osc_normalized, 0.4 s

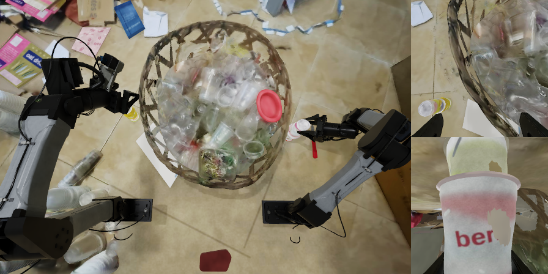R 351 -415 134, 27 81 -52, -94 34 4, 56. L 375 263 401, 56 -38 -74, -49 -87 8, 82. Camera 82 2 964, 25 1 -97, 1 -100 -1

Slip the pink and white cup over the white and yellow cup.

[-0.004, -0.001, -0.055, -0.014, -0.014, 0.000, -0.16, 0.000, 0.000, 0.000, 0.000, 0.000, 0.000, -0.79]
